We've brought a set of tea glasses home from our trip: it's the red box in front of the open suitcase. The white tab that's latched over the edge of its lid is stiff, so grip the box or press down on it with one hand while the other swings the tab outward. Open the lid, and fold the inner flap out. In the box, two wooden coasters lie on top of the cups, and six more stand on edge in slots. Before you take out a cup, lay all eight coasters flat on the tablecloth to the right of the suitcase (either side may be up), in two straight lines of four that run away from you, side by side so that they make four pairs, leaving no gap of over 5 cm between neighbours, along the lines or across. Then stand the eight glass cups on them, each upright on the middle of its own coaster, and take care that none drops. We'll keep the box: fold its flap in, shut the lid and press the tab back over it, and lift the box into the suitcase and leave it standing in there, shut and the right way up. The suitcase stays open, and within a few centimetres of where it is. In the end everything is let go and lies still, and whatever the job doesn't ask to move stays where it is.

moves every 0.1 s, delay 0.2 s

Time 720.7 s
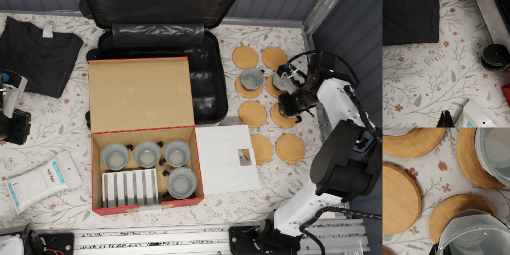C568 R596710348493598519593500538006 L422679319513583554597500478000

R498507494
R498507494
R499506494
R499503497
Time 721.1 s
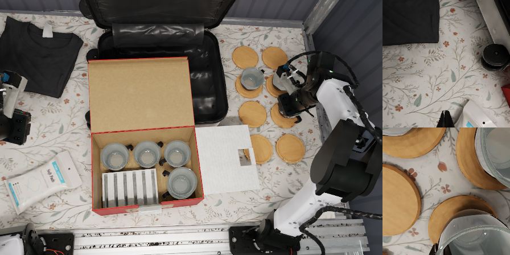C568 R596710348493598519593500538006 L422679319513583554597500478000

hold
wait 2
R500501499500500499522
R500501499500500499522
R501500499500500500517
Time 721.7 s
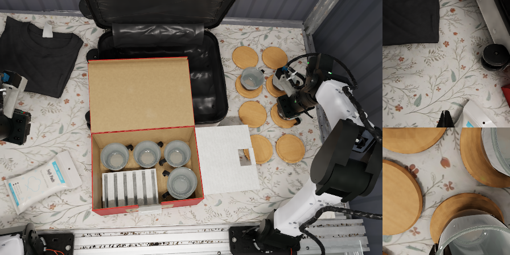C568 R596711347492598518593500538008 L422679319513583554597500478000

R501499499
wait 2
R500484500
R501470500
R499457499
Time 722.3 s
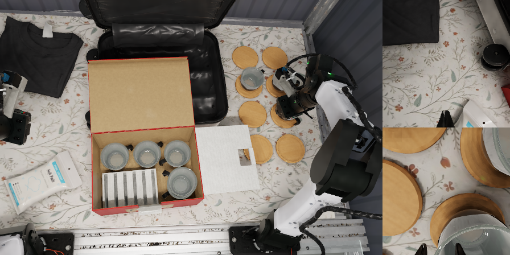C568 R596712347492598518593500538027 L422679319513583554597500478000

R497448498
R487453487
R478459478
R469468472499501500500
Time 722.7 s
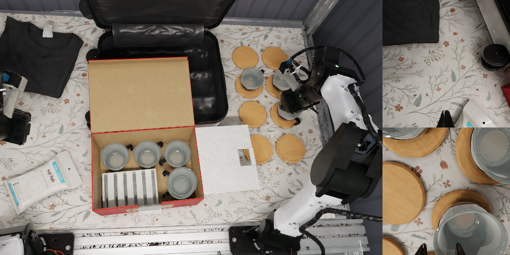C568 R596703347492598518593500537027 L422679319513583554597500478000

R465475469
R465480468498502500500
R467481469498503500500
R469480470499503500500
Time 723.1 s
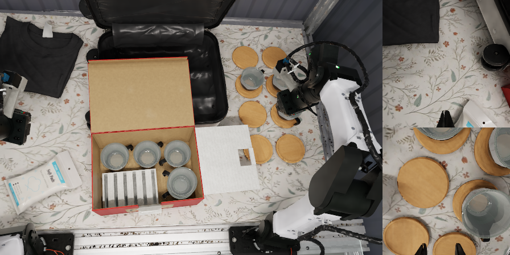C568 R587693341492598519592500538027 L422679319513583554597500478000

R469479471499503500500
R469480470499503499500
R469481470499503499500
R470483469499504500500
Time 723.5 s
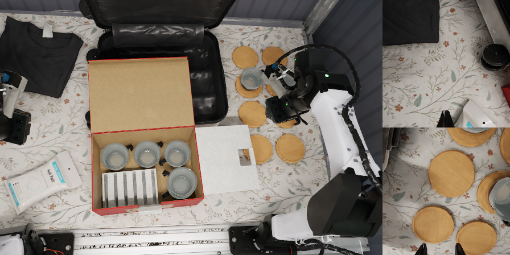C568 R576688332492598519592500538027 L422679319513583554597500478000

R471485469498504500500
R471486469498504500500
R470488469498504499500
R470490469499505499500
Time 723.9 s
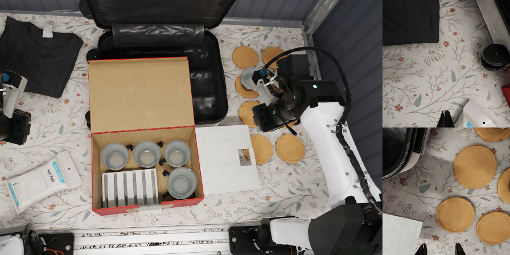C568 R566682324492598519592500538027 L422679319513583554597500478000

R470491469499505499500
R471492470499506499500
R472493471500506499500
R472496471500506499500
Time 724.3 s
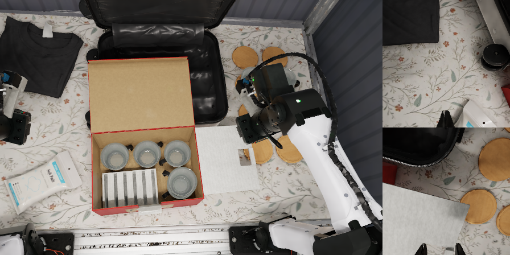C568 R554679315492598518592501539027 L422679319513583554597500478000

R473497471500507499500
R473498472500507499500
R473499473501508499500
R473501474501508499500
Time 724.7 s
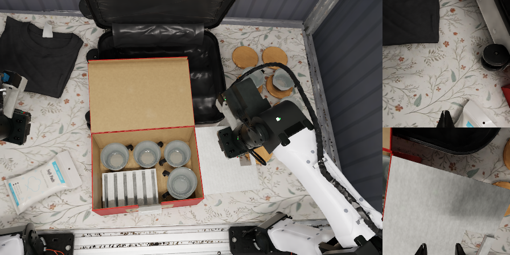C568 R543679306492598517592501539027 L422679319513583554597500478000

R473503475502508499500
R473504476502508499500
R472506477502508499500
R471508479502508499500
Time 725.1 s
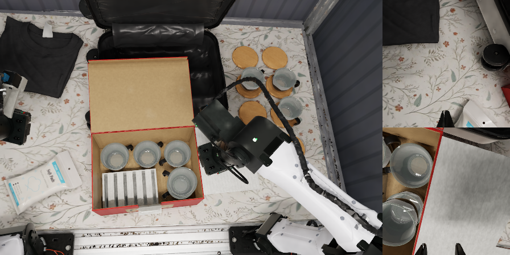C568 R532679296492598517593501537027 L422679319513583554597500478000

R471509480502508499500
R471507483503508500500
R474504486503507500500
R477502490504506501500
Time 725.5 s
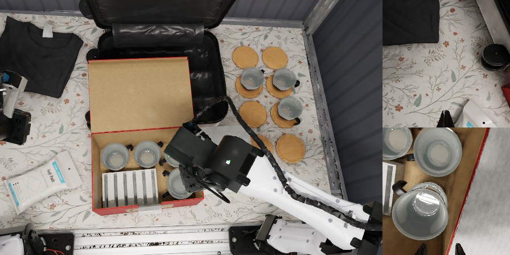C568 R523682286495599516594500535027 L422679319513583554597500478000

R484497497504506502500
R485495499504505502500
R486495500504504502500
R485496498504502501500
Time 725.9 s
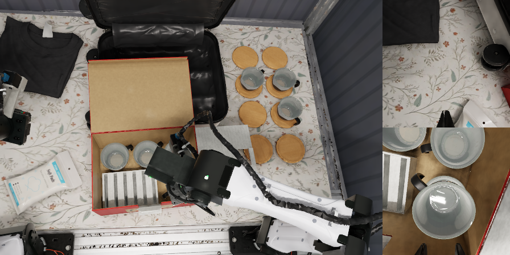C568 R517685281496599516595499532027 L422679319513583554597500478000

R487497498504502501500
R488496499504502501500
R489495500504502502500
R489495500504502502500
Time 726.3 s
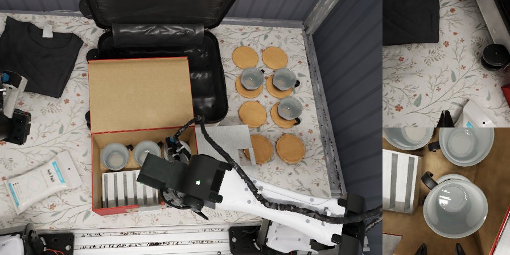C568 R514686279496599516595499530027 L422679319513583554597500478000

R489496500504501502500
R490496501504501501500
R492495503504501501500
R494494504504501501500
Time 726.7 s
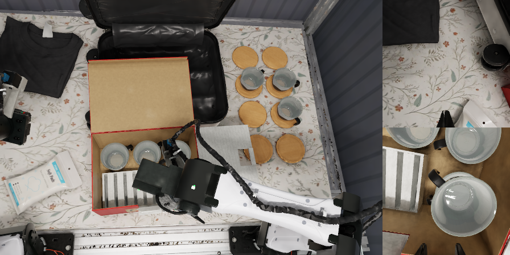C568 R512686278496599516596499530027 L422679319513583554597500478000

R495494504504501501500
R496494504504500501500
R496494504503500501500
R497495504
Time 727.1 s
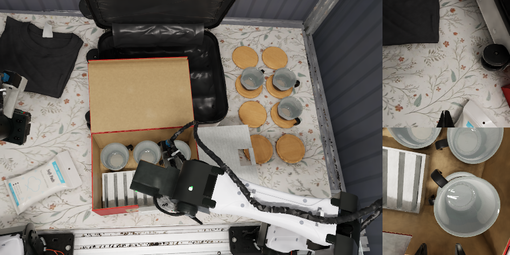C568 R511686278496598517596499529027 L422679319513583554597500478000

R499497503
R500500501
hold
hold
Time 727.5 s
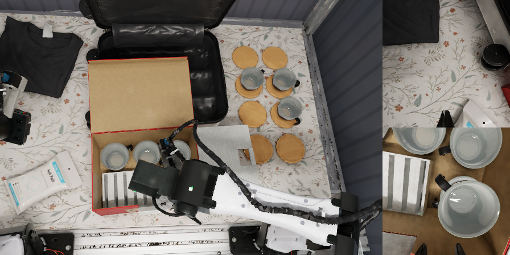C568 R510685279495598519596499529027 L422679319513583554597500478000

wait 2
R499509505
R498516511
R498517511
R500521511
R499521509
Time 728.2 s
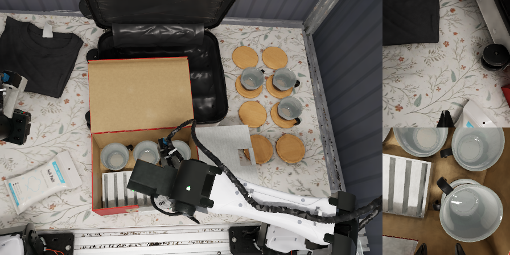C568 R509686280495598520596499529027 L422679319513583554597500478000

R499521509
R499517507
R500515505
R501514503
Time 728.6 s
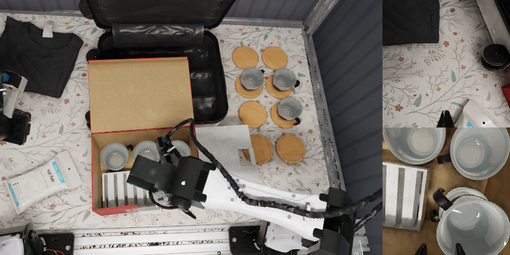C568 R509691282496598520596499528027 L422679319513583554597500478000

R502515502
R502514502
R502514502
R502514502
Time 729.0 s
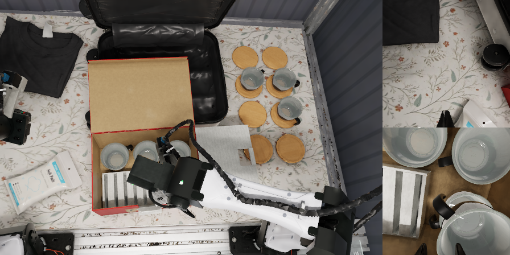C568 R509694283495598520596499529027 L422679319513583554597500478000

R503512501
R502509501
R503507501
R503506501
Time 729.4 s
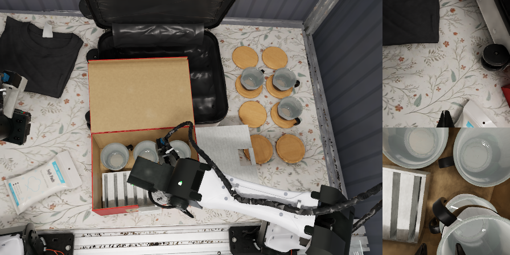C568 R508696283495598520596499529027 L422679319513583554597500478000

R504507501
R504507501
R503506500
R501503499
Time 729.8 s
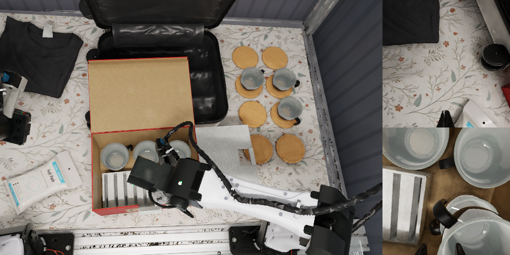C568 R508697283495598520596499529027 L422679319513583554597500478000

hold
hold
hold
hold
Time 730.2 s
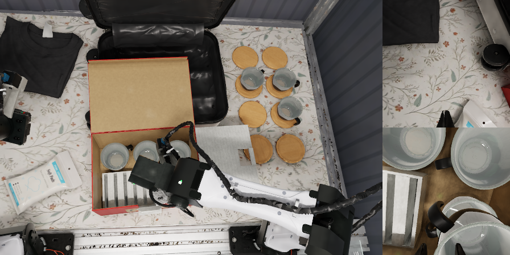C568 R509698284495598520596499529027 L422679319513583554597500478000

hold
hold
hold
R501500500500500500473
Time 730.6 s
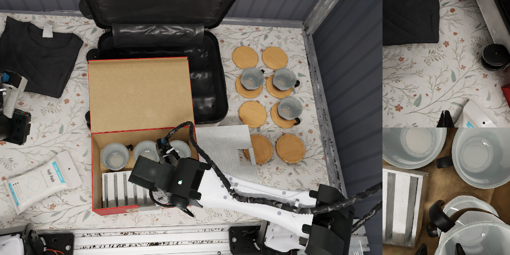C568 R509698283495598519596499529027 L422679319513583554597500478000

R501500500500500500473
R501500501500500500490
R501500501501500500495
R501500501501500500495
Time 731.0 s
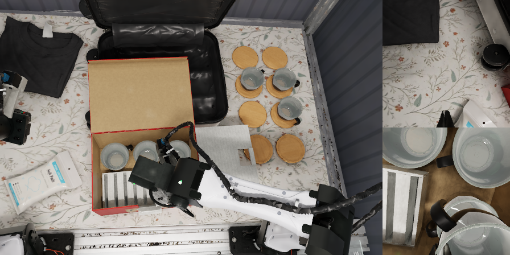C568 R509698283495598519596499529006 L422679319513583554597500478000

R501500500501500500495
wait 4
R501485501
R500471501
R499458502
R496448503
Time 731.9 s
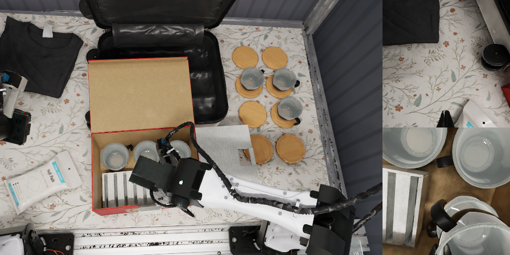C568 R509698283495598519596499529006 L422679319513583554597500478000

R500449509501499500495
R506453514500498498495
R515463521499497496495
R522471525499496496495
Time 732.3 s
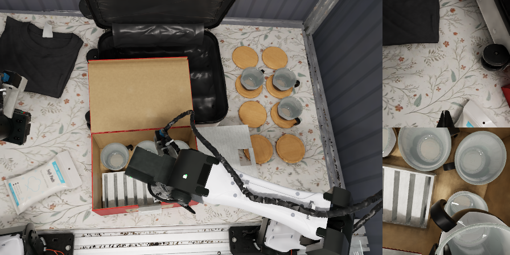C568 R507684285493598520596501530006 L422679319513583554597500478000

R528481525498496496495
R530485525498496497495
R529485524499497500495
R527484524500498503495
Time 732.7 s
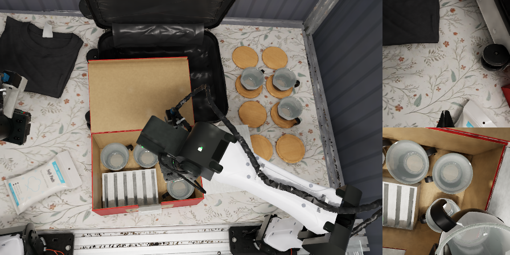C568 R515677294498598519596496529006 L422679319513583554597500478000

R527484523501499504495
R528487523501499504495
R529491522500499504495
R529494522500499503495
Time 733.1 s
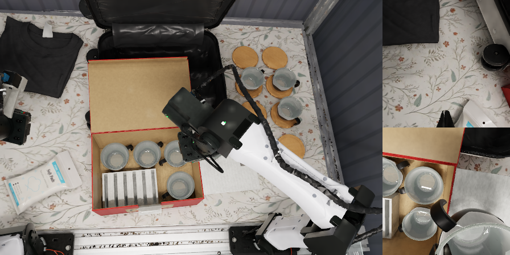C568 R525675304500598519597495526006 L422679319513583554597500478000

R527494523501498504495
R526493524502498504495
R525493525502498505495
R525492526502498505495
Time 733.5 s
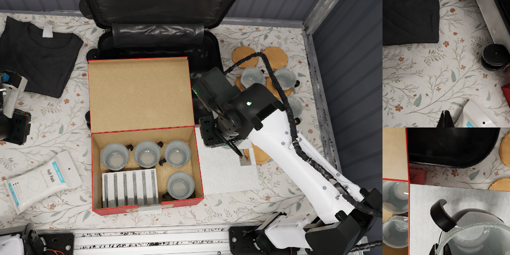C568 R537676312501599517597495522006 L422679319513583554597500478000

R524493527503498505495
R524493529503497504495
R522495531503498504495
R522496534503498504495
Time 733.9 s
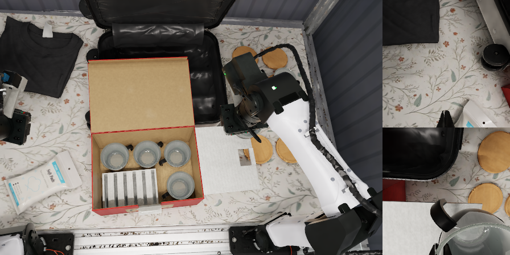C568 R549676319501599516598496518006 L422679319513583554597500478000

R521497536504499505495
R521497537505499505495
R520500537505498504495
R519503538505497504495
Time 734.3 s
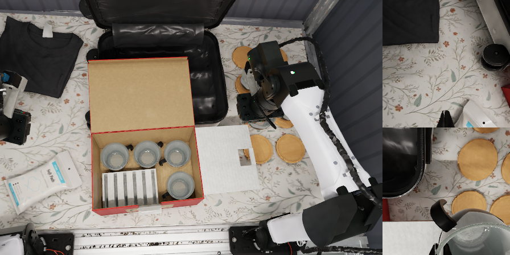C568 R559678327501599515599496515006 L422679319513583554597500478000

R515510537505496504495
R511515537505495504495
R503522533506494504495
R497528530506494504495
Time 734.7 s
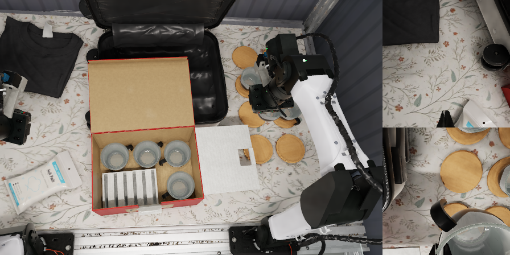C568 R568683335501599514599497514006 L422679319513583554597500478000

R494531524505494504495
R493528522505495504495
R494522521506497503495
R494511518506498503495
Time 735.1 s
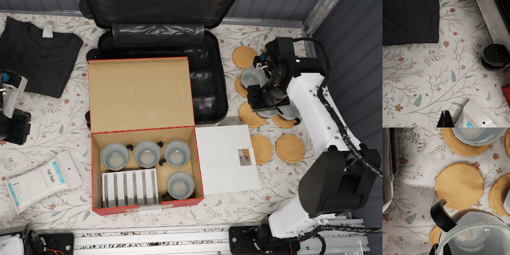C568 R569693340500599514598498519006 L422679319513583554597500478000

R495508516506499503495
R495508514505499503495
R495510511504499503495
R495509510503499503495
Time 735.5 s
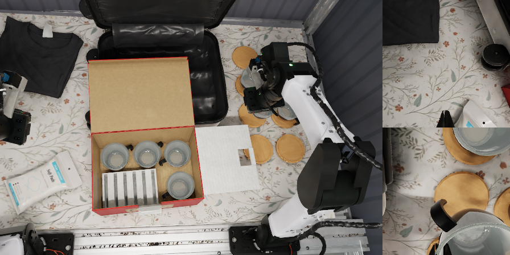C568 R569699343499599516598498520006 L422679319513583554597500478000

R495507510503499503495
R495506510503499503495
R495507510503499503495
R495507509503499503495
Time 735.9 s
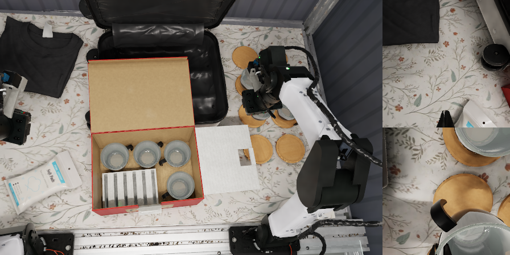C568 R569703343499599517598498520006 L422679319513583554597500478000

R496504509503499503495
R496501509503499503495
R496498509503499503495
R496498509502499503495
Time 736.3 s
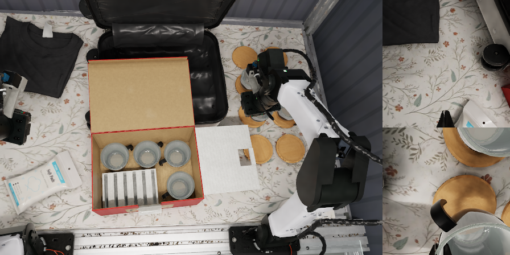C568 R569705343499599517598497520006 L422679319513583554597500478000

R496498508502499503495
R496498507502500503495
R497496507502500502495
R498495506
